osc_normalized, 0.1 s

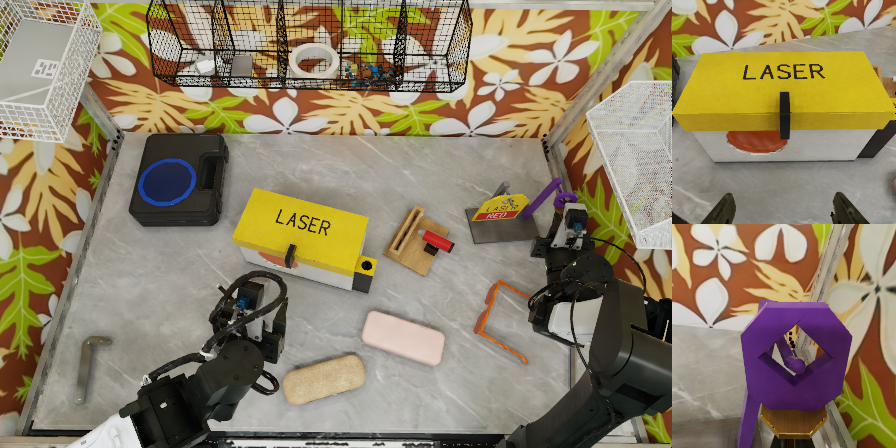R 462 -473 110, 97 -22 -7, -20 -96 22, 7. L 254 104 187, 88 -25 -41, -27 -96 -1, 56. Camera 66 -2 834, 46 -1 -89, 1 -100 1

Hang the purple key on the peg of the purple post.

[0.011, 0.004, -0.007, -0.001, 0.017, -0.004, 1.00, 0.000, 0.000, 0.000, 0.000, 0.000, 0.000, -0.20]
